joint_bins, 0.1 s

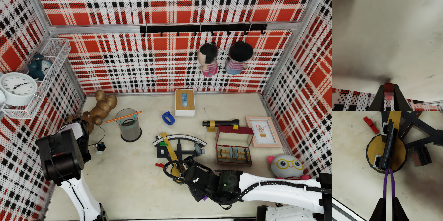R joints 69 74 44 -37 17 32, 149 -58 104, 40 25 -88, 54 -84 1, 15. L joints 20 113 70 -53 -21 75, 284 470 22, -21 30 -93, -83 -56 1, 11. Camera -124 52 898, 64 0 -77, -1 -100 -1

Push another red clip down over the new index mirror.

128 128 128 128 128 128 0 125 123 135 118 129 127 0
